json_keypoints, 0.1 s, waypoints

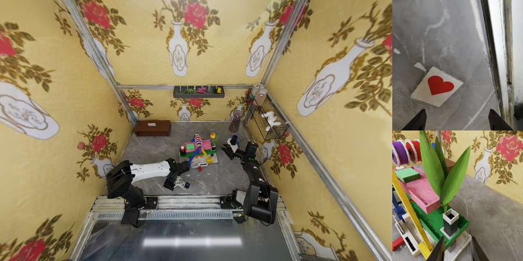R 307 -245 196, 62 74 -24, 77 -63 5, 30. L 109 113 52, -6 15 -99, -93 35 11, 69. Camera -134 -53 893, 65 0 -76, 0 -100 -1
{"right": {"points": [232.4, -334.7, 224.2, 287.9, -229.5, 194.2, 326.7, -261.3, 196.9]}, "left": {"points": [116.3, 95.1, 170.1, 67.3, 128.3, 56.6, 150.3, 97.2, 46.7]}}

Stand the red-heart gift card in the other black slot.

{"right": {"points": [232.2, -334.7, 224.0, 287.9, -229.8, 193.7, 326.6, -261.6, 196.3]}, "left": {"points": [107.8, 89.2, 171.6, 87.8, 137.4, 54.6, 153.7, 75.9, 52.7]}}
